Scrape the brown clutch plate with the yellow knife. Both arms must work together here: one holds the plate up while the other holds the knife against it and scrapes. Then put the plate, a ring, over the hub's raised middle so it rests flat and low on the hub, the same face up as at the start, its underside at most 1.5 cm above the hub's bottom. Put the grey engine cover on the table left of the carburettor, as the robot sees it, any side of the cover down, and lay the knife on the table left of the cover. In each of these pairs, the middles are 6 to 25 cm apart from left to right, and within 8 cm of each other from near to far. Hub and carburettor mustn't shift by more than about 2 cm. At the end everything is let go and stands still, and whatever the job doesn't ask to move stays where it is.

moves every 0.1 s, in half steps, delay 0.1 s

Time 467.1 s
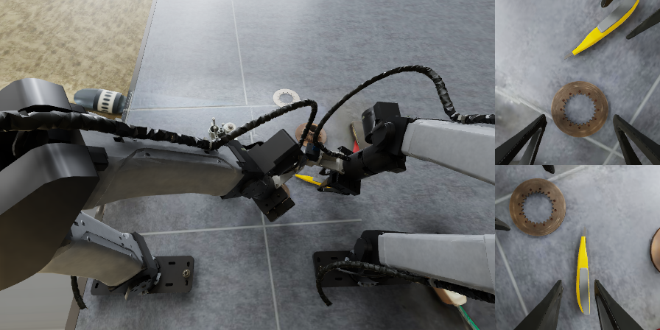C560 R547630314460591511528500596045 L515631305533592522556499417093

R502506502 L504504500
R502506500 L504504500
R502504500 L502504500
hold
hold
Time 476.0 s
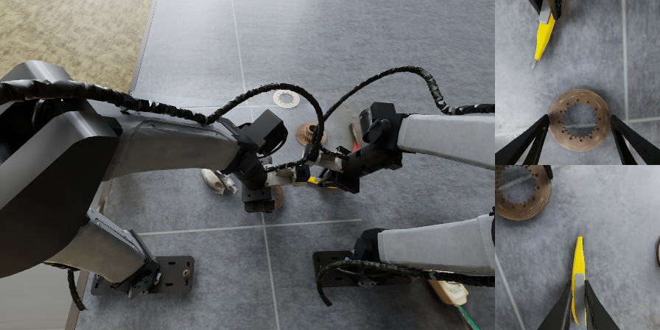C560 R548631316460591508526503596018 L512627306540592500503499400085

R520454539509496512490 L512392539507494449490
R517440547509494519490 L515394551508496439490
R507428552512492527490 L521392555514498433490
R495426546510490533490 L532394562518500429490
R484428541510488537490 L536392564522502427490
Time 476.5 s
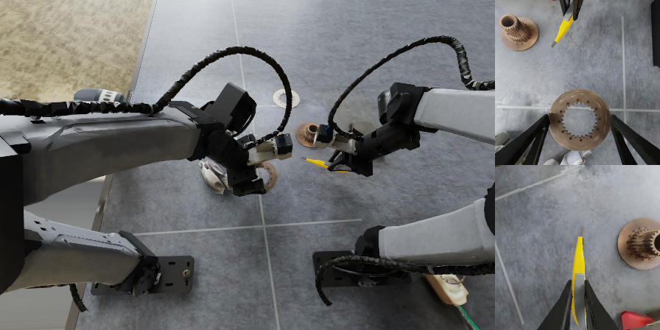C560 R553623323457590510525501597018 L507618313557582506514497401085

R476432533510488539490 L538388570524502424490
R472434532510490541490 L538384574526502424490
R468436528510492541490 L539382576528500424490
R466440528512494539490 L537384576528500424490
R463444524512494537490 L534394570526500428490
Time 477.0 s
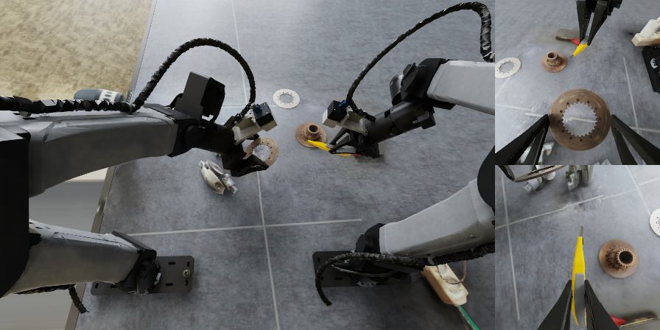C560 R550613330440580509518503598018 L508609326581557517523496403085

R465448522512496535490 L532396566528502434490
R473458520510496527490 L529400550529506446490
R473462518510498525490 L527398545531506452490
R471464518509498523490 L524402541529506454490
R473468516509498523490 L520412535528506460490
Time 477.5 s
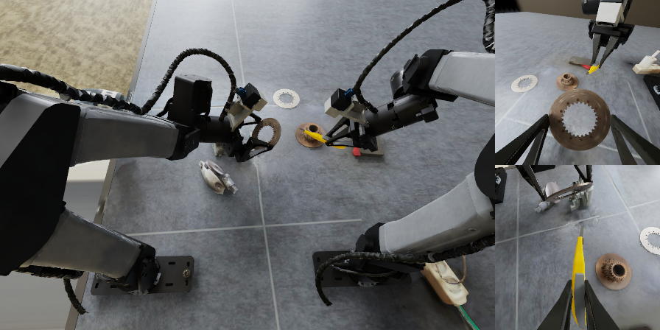C560 R547609331432573509516503599018 L510605334590537523528492404085

R471468516509498521490 L518420531526506464490
R471470516509498521490 L516420525528506468490
R471470514511498519490 L515420523528506468490
R471472514511500519490 L515424521526506470490
R471474514509500517490 L515428521526506472490
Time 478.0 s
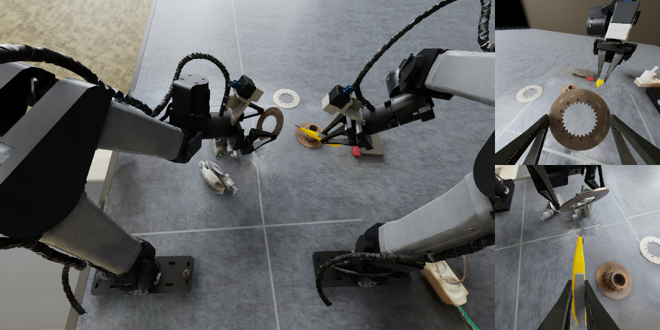C560 R543607331428569508514503599018 L512602339593523527530490405085

R477476513509502516490 L513430515527506476490
R479478511509502516490 L513432509527506480490
R483480511511502513490 L512434505527506482490
R484480509511502513490 L512438505525508484490
R486482509509502512490 L510444505523508487490
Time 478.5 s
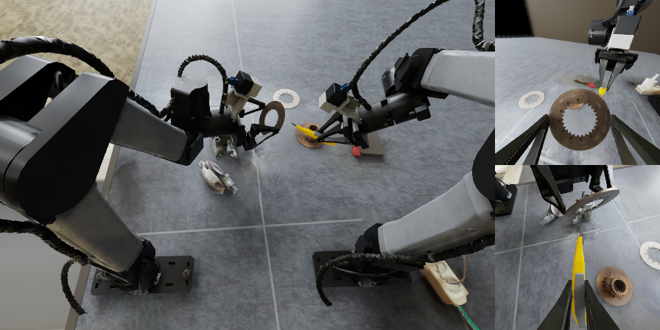C560 R541606332426567508513503599018 L513600341594517529531490405085

R488480507509502512490 L508448504521508489490
R488480507509502512490 L508446502523508489490
R488480507509502512490 L508446502523508491490
R490482507509502512490 L508446502523508491490
R492488504506502508490 L508450502521508491490
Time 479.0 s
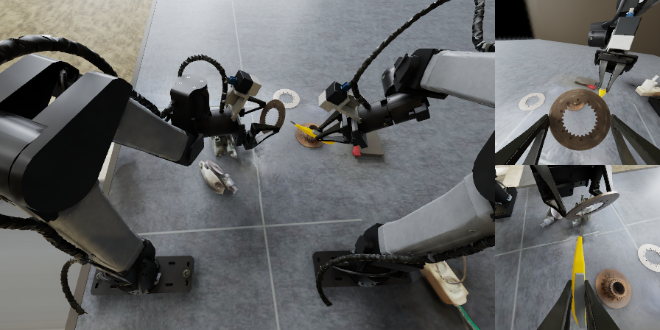C560 R540605332424565510514501599018 L513599341595515528530491405085

R496492502504502506490 L508454504520506493490
L506462504516504493490
L502474504510500495490
L500486502
L500492502
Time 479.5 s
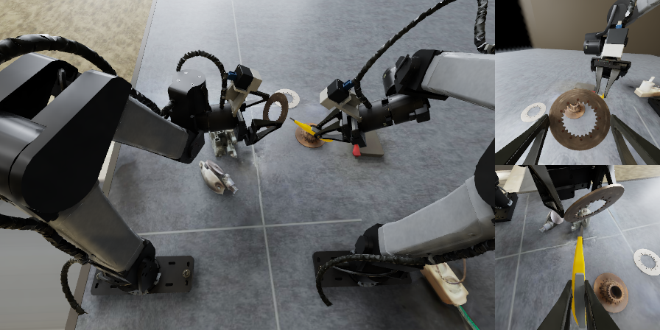C560 R539603333423562511514500599018 L514594341596509527527497404085

L500496500
hold
hold
L498504502
L498504502
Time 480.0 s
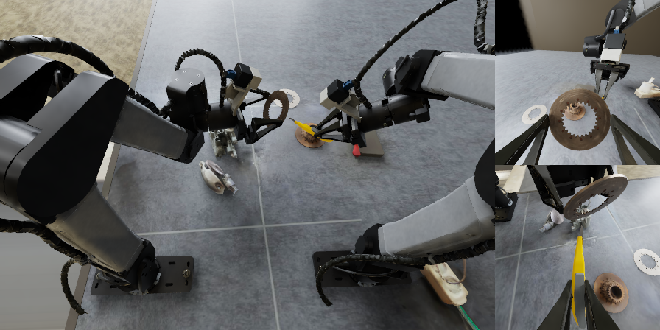C560 R539603333423562511514500599018 L514593341596508527527498404085

L498504502
L498504502
L498504502
L498504502
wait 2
R490486499 L500504498
R480470499
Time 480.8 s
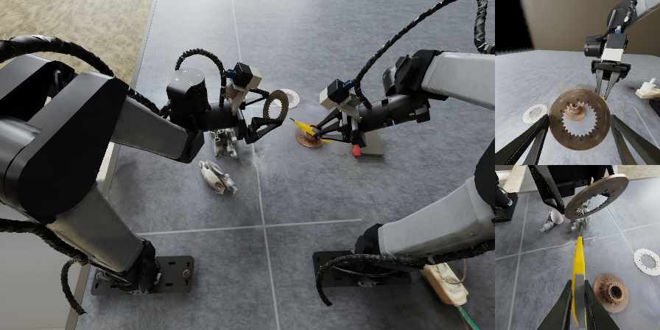C560 R539603332423562511515500599018 L514593341596508527528498404085

R474464498
R468462498
R472480496
R476494493
R471518492
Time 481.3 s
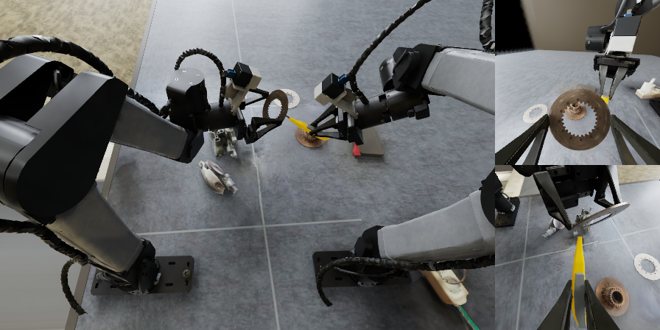C560 R535599331424563512516500599018 L514593342596508528528498404085

R463538488 L500504500
R462538496 L502504500
R467528510504496502490 L502504498
R483498515506496504490 L502504498
R492482508506496504490 L502504498
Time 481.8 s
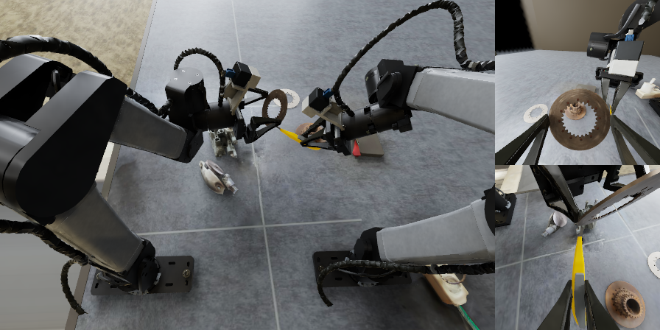C560 R531606329425565512516501599018 L514593342596508528528498404085

R504464508504496506490 L502504498
R515444511504496506490 L502504498
R515438517504496506490 L502504498
R509444521504494508490 L502504498
R494474504502494508490 L502504498
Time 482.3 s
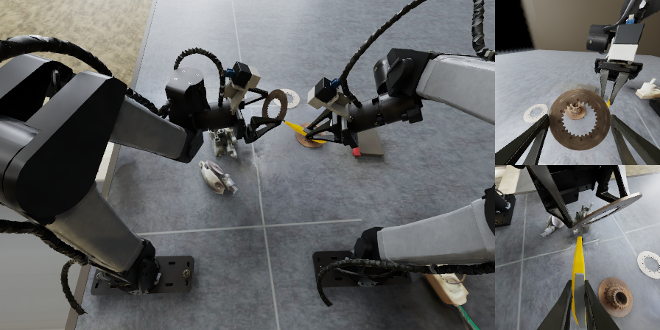C560 R534600331426566513517500599018 L514593342596508528528497404085

R488498493500494508490
R475520487500494508490 L500504500
R465538486500494508490
R464534498502494506490
R467524512506496506490
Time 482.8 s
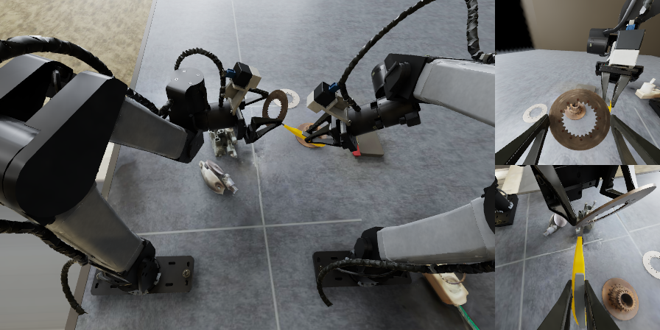C560 R532605328425565510516503599018 L514593342596509528528497404085

R481498517508498506490
R490484509506498508490
R504462506504496508490
R513444509504496508490
R511436515504496508490
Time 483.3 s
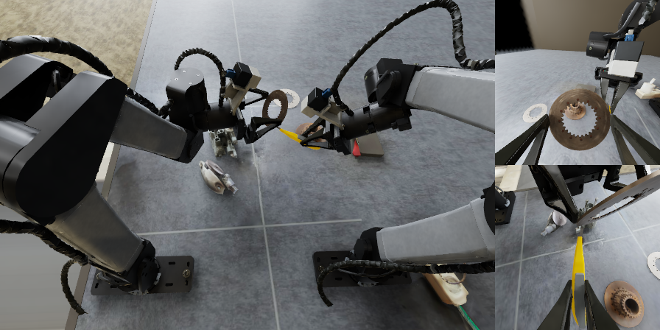C560 R532604329425566511516502599018 L514593342596509528528497404085

R507442522506496508490
R496472506502494508490
R488494495500494508490
R475518489500494508490
R465536488500494508490
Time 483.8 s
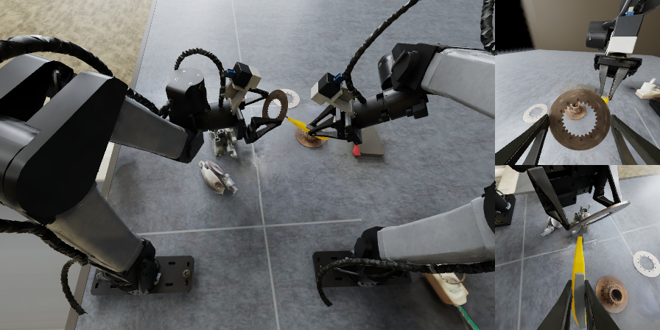C560 R534600331426566513517500599018 L514593342596509528528497404085

R462536494500494508490
R465524510504496508490
R479496515508498508490
R490482509506498508490
R502462506504496508490
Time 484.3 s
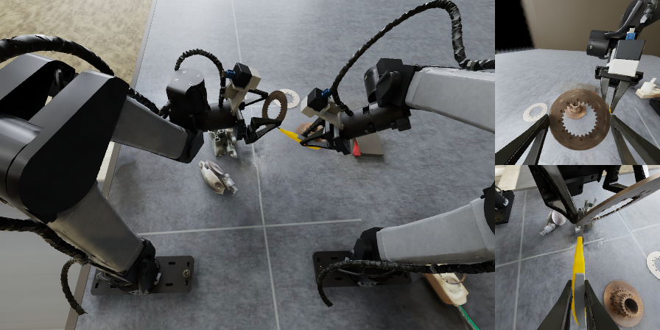C560 R531606329426566511516501599018 L514594342596509528528497404085

R513442509504496508490
R513436515504496508490
R507440522506494508490
R511470515503494510490
R517492513501494510490
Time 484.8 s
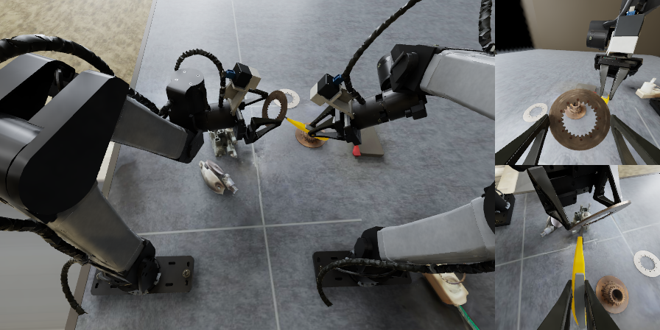C560 R535599332426566513517500599018 L514594342596509528528497404085

R517502511501494510490
R519504513502496506490
R517502515504496504490 L502496498
R517500515504496504490 L502496498
R517502517504496504490 L502496498
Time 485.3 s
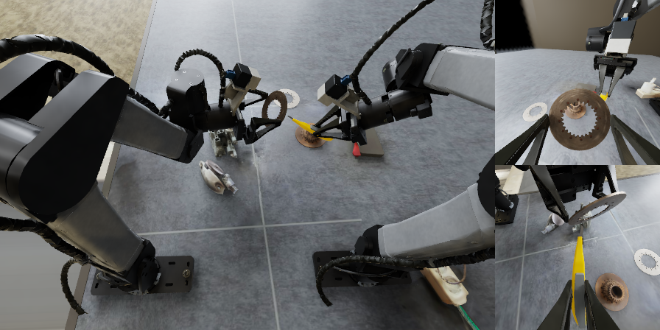C560 R538601332424564511515501599018 L514594342596509528528497404085

R515502515 L502496498
R513502515 L502496498
R515502513 L502496498
R511500513 L500496498
R507498512 L500496500
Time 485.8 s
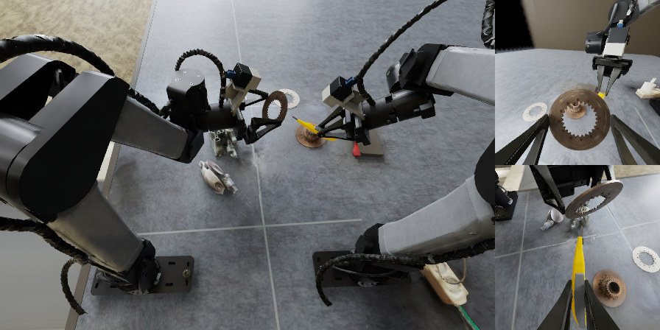C560 R541602333424564511514500599018 L514594342596509528528497404085

R503496512
R501496512
R503496512 L500496500
R500496508 L500496500
R500498504
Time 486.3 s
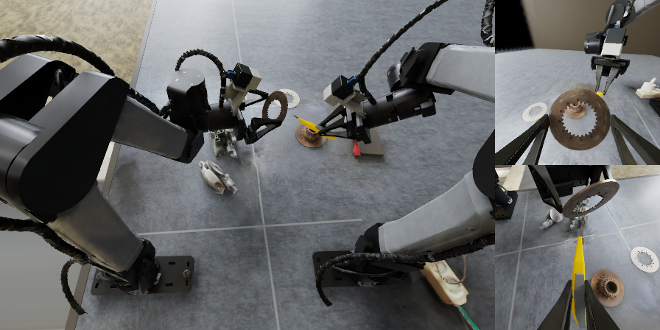C560 R541602334423563511514500599018 L514594342596509528528497404085

hold
hold
hold
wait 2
R516498503498506498490 L500500500500500502490
R530496506496512498490 L502500502498498504490
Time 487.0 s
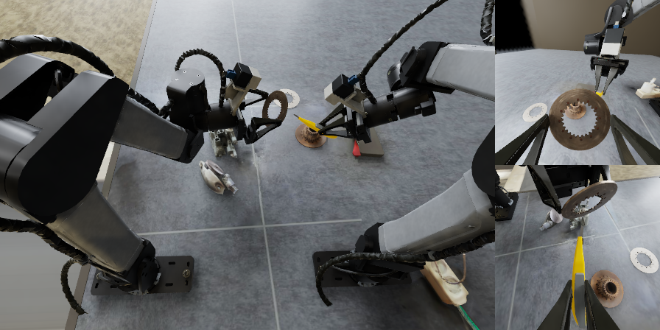C560 R541602334423563511514500599018 L514594342596509528528497404085

R547492507494524494490 L508506504495496510490
R552488503490532493490 L514514507491494517490
R550484495485540489490 L525522515485490523490
R548476491485546485490 L531526522484486529490
R543474485485550483490 L534534526480484533490
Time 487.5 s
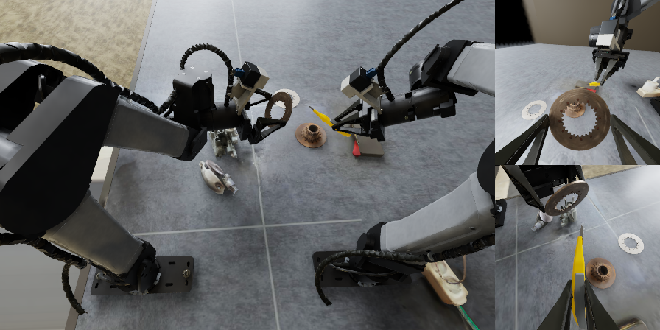C560 R551598336427564523534504594018 L518594342594518530531496405085

R541482484481552483490 L534542526478482537490
R539492482479554485490 L532548528476480539490
R539494484477556485490 L532550526476478539490
R539494484479556483490 L530556526474478540490
R539490484481558483490 L528566526472478542490
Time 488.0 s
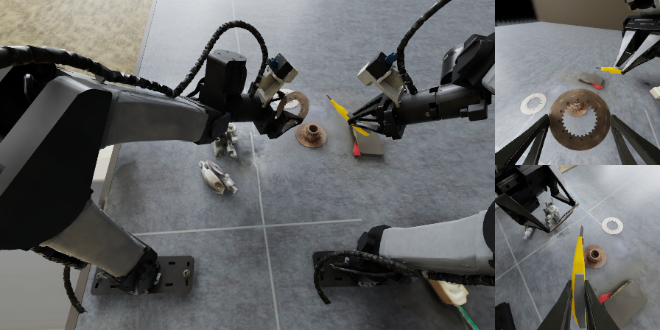C560 R557592333441571537561509579018 L527596345586538535540494409085

R539490484481558483490 L528574528471478544490
R539492484481560483490 L528574526471478544490
R539492484481560483490 L527570522470478542490
R539490484481562483490 L525570521470478542490
R537488484481562483490 L523570519470476542490
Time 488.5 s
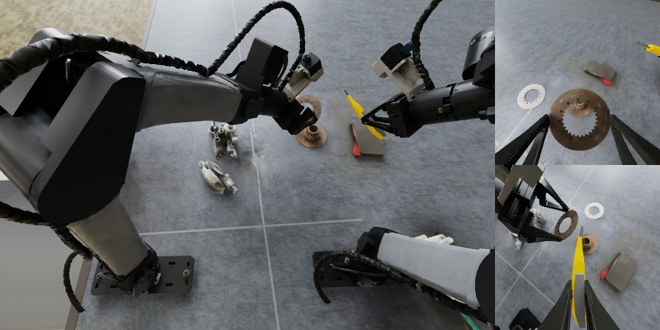C560 R562587329459579546583512554018 L536603350571560537550494414085

R535484486483560481490 L521572519470476542490
R535476488485560481490 L519572515470476542490
R538470492489560479490 L515570513470478540490
R534474496495548482490 L502560506476482531490
R534476494495546482490 L496558502478484529490
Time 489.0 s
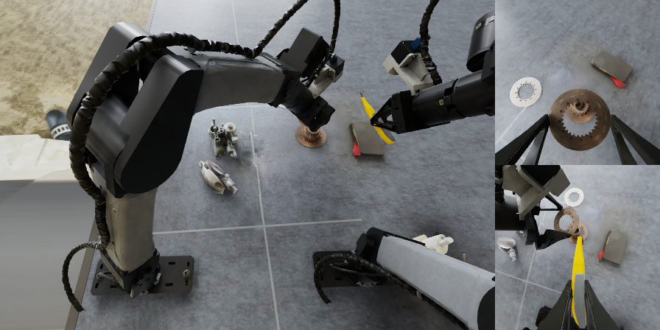C560 R564584326478587544596512525018 L544609354554576536559495420085

R534478494497544482490 L494556500480484527490
R530476498499540482490 L502548504481486525490
R528474498501538482490 L502548502481488523490
R528474500501536482490 L498548498483488521490
R528474500503534482490 L496548498483488521490
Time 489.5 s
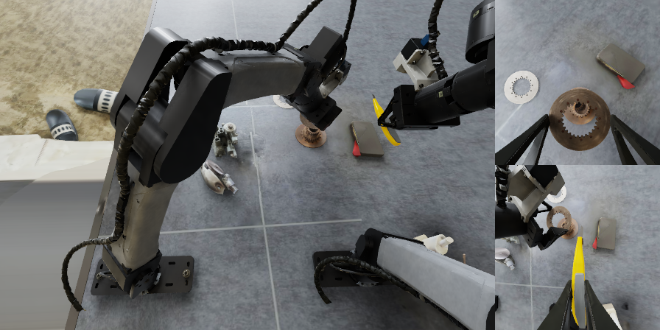C560 R566582323490591541599509505018 L546612355545583533564496423085

R528476502503532482490 L496548498483490521490
R526478502503532482490 L498548498485490521490
R524480507505528484490 L494546496485492519490
R523484509505524484490 L490544495487492517490
R523486511507518486490 L488538495489492515490
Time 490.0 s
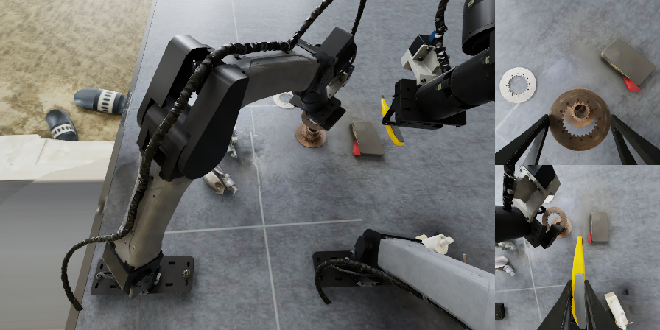C560 R567580322498592538600505492018 L548615355538587531567497425085

R521488513507514488490 L488534495491494511490
R521486515509510487490 L492532496492494508490
R519486517511508487490 L492532496492496508490
R515486515509506489490 L494528496492496508490
R511488513510504491490 L496518496494498506490
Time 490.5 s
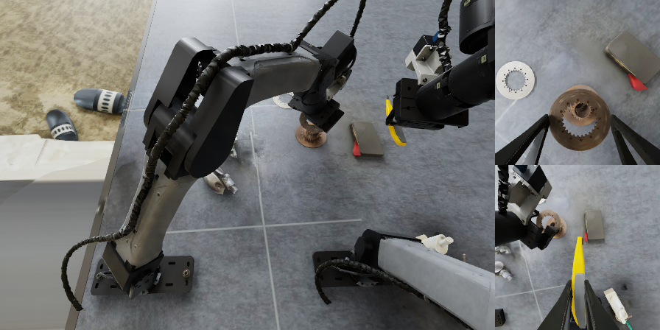C560 R569580322503592538599502487018 L546619355533590529568498427085

R507490510508502494490 L498506498
R504492506506500498490
R502496502 L502496502
L502496502
L500496502
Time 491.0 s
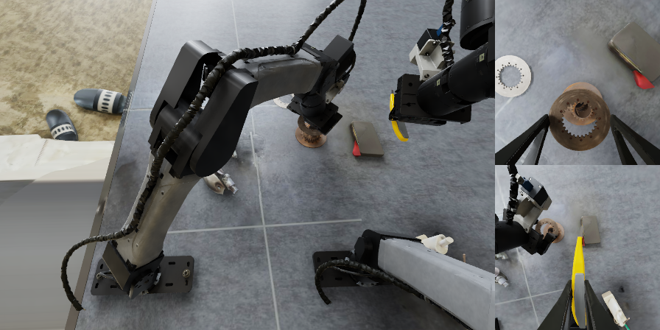C560 R570579323506591541599500486018 L546620355532591528569498428085

hold
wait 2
L504502498502500500490
L506504494504500500490
L506512494
L506518492
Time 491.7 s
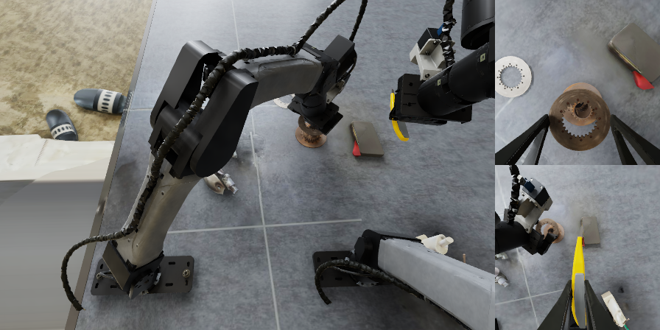C560 R570579323506591541599499486018 L547620355532590528569499427085

L502524494
L500526498
L500528500
L500534500
L498538498
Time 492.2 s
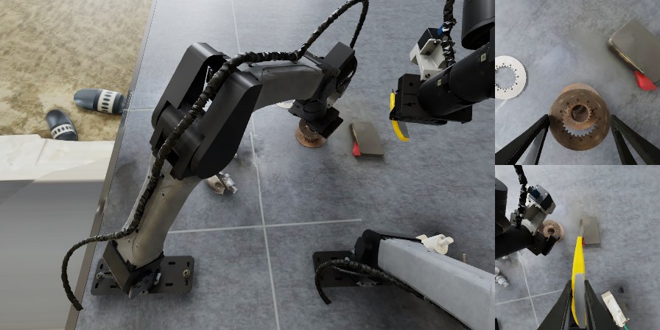C560 R570579323506591541599500486018 L547623354532590529569499427085

L498540498
L498542498
L498542498
L498536498
L498532498
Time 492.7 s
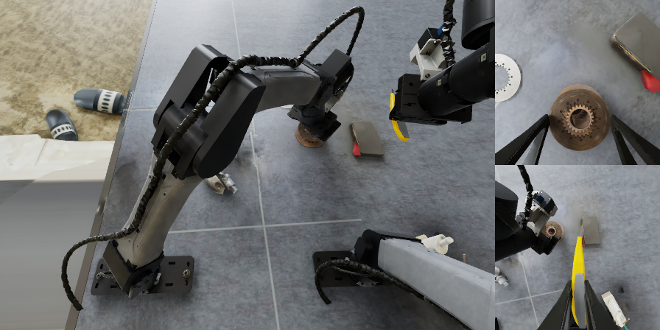C560 R570579323506591541599500486018 L548626354533590530569499427085

L498532498
L496532496
L496536496
L496534496
L498534498
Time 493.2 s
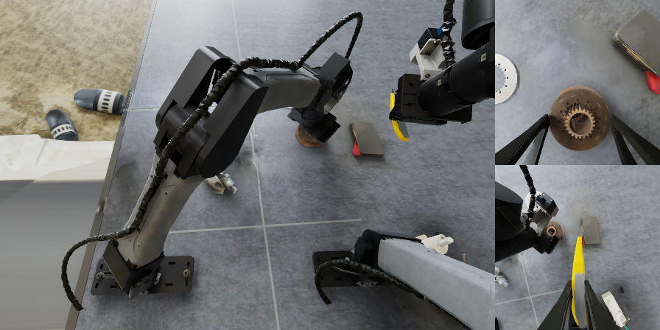C560 R570579323506591541599500486018 L548628355533590530569499427085

L498530498
L498526498
L498522498
L498518498
L498518498
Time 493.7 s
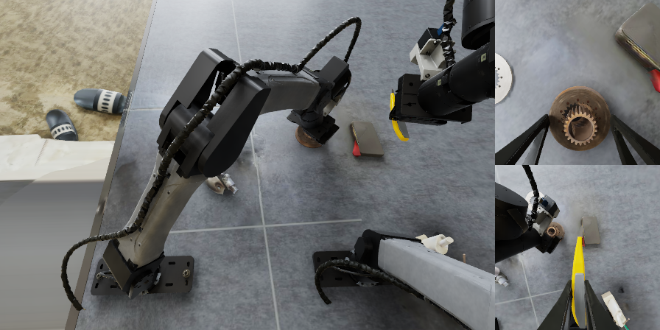C560 R570579323506591541599500486018 L548630355533590530569499427085

L498518498
L496516496
L496510496
L498502498
hold
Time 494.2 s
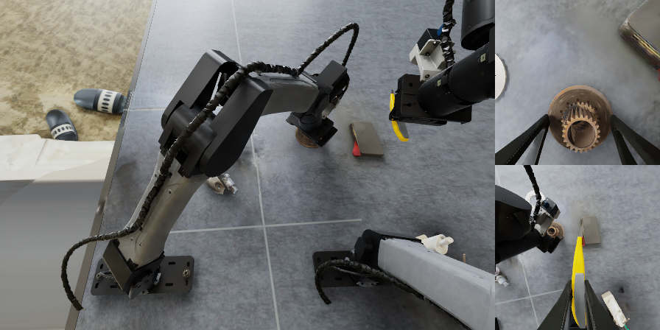C560 R570579323506591541599500486018 L548632354532590529569499427085

hold
L500498500500500500514
L500498500500500500509
L500498500500500500508
hold
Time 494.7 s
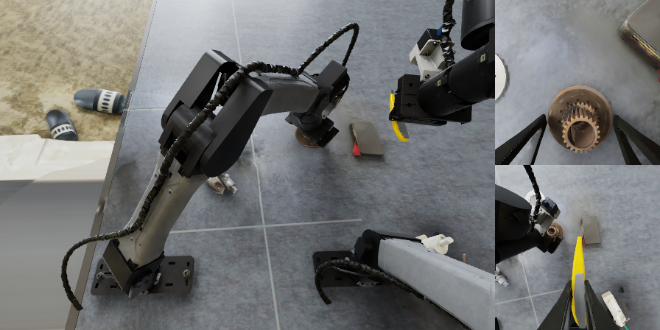C560 R570579323506591541599500486018 L548632355532590529569499427092

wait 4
L500486498
L500474500
L500444500
L502416502
L488394509502494498500
L471386512502488498500
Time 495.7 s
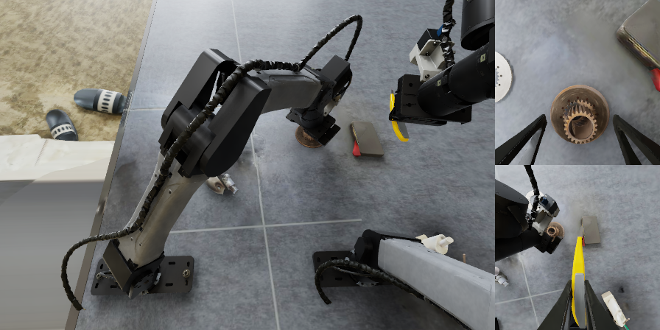C560 R570579323506591541599500486018 L548628355531591528569499428092

L463394510502486498500
L449396515504482498500
L433400524504478498500
L429412526502478498500
L421416527502478498500
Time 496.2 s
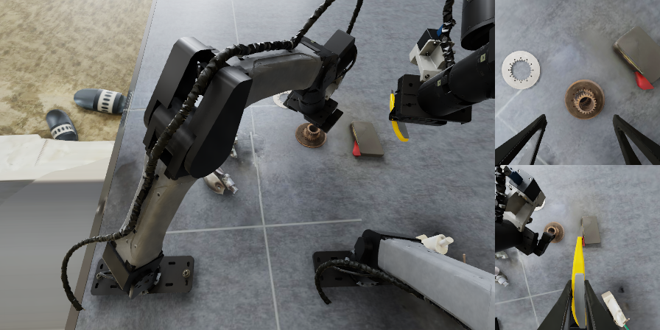C560 R570579323506591541599500486018 L541614356528591531575499434092

L419418521502478498500
L425426514502480498500
L418428511502480498500
L412434507502478500500
L418444505500480500500
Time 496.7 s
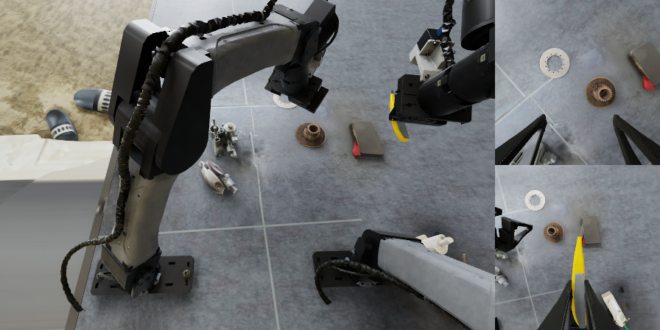C560 R570579323506591541599500486018 L528604360525590535583499444092

R488502501500496500490 L414442505500478500500
R478504501500494500490 L412442505500478500500
R474504502500492500490 L416446501500480502500
R456508503500490498490 L412444499500480502500
R442512503500488498490 L408444495500478500500
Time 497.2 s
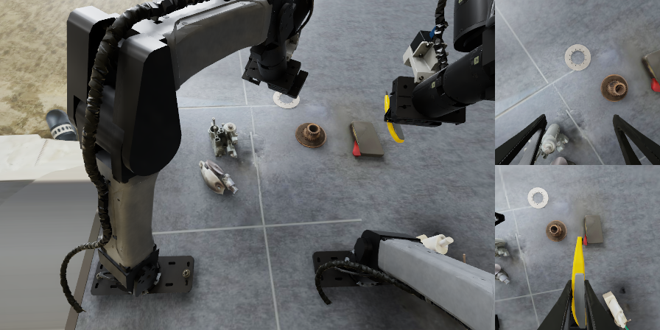C560 R566580323503591541600500491018 L515596363520591537589499455092

R442512503502490498490 L413450493500480500500
R440512508504492498490 L409450491500478500500
R435512512506494498490 L409450489502478500500
R439510512506494498490 L417454487500480500500
R435512514506494498490 L415454487500480502500
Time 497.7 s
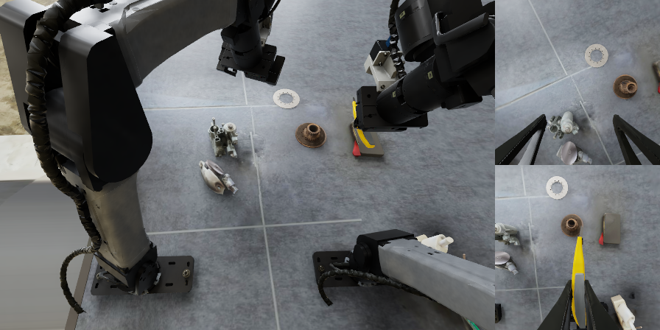C560 R553583322498592539600501503018 L501590363516591539594499466092

R433516516506496498490 L413452487500480502500
R427518516504494498490 L415456485500480502500
R425520518504494498490 L413454481500480500500
R423520519506496498490 L415456479500480500500
R417520519506494498490 L415458477500480500500
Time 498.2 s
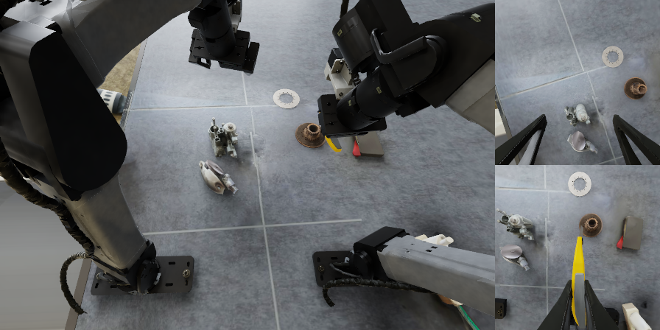C560 R536587322494592538599501514018 L485583362510591541598499479092

R443514517506498498490 L437468478500486500500
R443512519506498498490 L438470476500486502500
R435512518508496500490 L434470474500486502500
R415514517508492500490 L422466475498482500500
R433506518508496500490 L435468478500484500500
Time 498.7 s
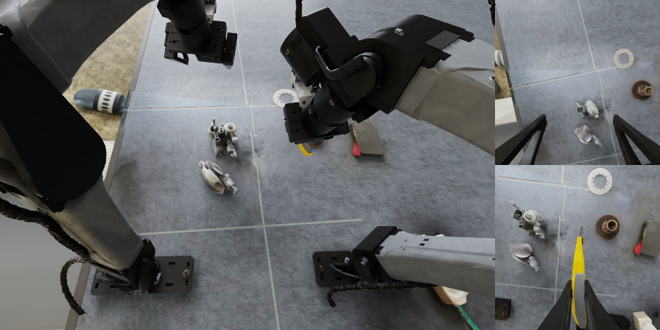C560 R522593322492593536598500521018 L474579361506591542599499489092

R433502522510496501490 L436468476500486500500
R425498524512494503490 L436464472502486500500
R405500526512490503490 L426460470502484500500
R425496524512494503490 L438464474502486500500
R425498522512494503490 L442468469500488500500
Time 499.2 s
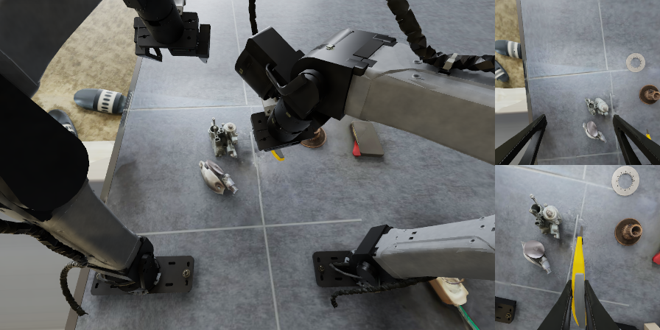C560 R510597322490593535596500528018 L463576359502591542600499498092

R421498523512494503490 L440470467500488500500
R403502522510490503490 L430464466500484500500
R423500521510492503490 L442466471502488500500
R423502519510492503490 L446464467502490500500
R419502517510492503490 L444462467502490500500
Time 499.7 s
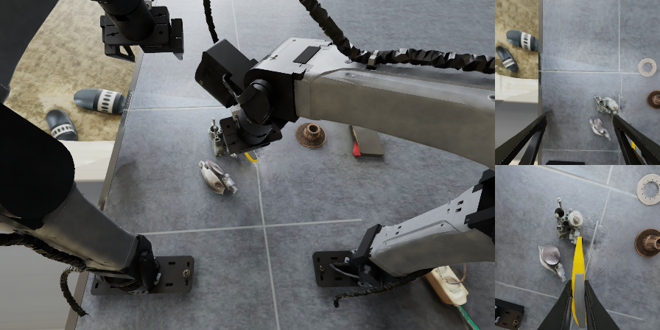C560 R497601323488593535594500534018 L451573355497591540600499510092

R401506518510488503490 L432458464502488500500
R421504517508492504490 L448460469504490500500
R423506517508492502490 L452458469506492500500
R419506515508490504490 L450458465506492500500
R401510514508486504490 L438456462504488500500
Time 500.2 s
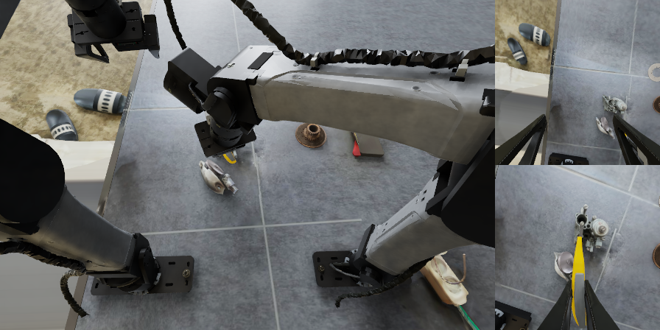C560 R484603324485593534591500540018 L441570352493592539598500519092

R422510511508488502490 L450460467504490500500
R420512511508488502490 L454462465504492500500
R416512509508488502490 L452464461504492500500
R398516510508484502490 L441462455504490500500
R420512507506486502490 L454462465506492500500
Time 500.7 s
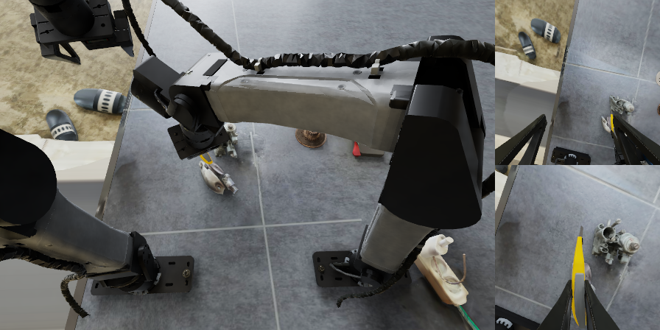C560 R468608325482592534588500547018 L428567347488592537595500530092

R422516507506486502490 L460462462506494500500
R420516505506486502490 L458464460504494500500
R400522506504482502490 L449464455504490500500
R422520499504484500490 L460468462504492500500
R426526496502484500490 L466470462506494500500
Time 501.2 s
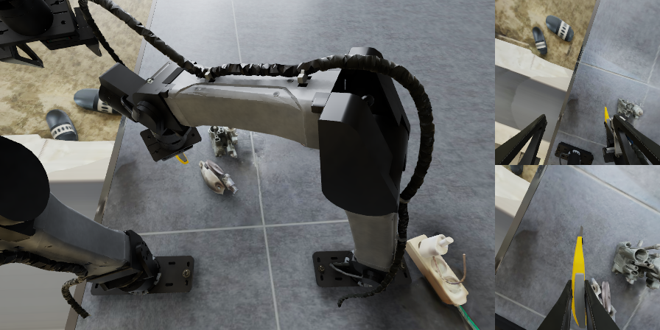C560 R453612326478592534584501554018 L417564341483592536592501540092

R424528494502484498490 L468472462506494500500
R408530499502482500490 L459470458506492500500
R409538493502480498490 L457474456504490500500
R425540488502480496490 L466476460504494500500
R439536488500482496490 L474478465504496500500
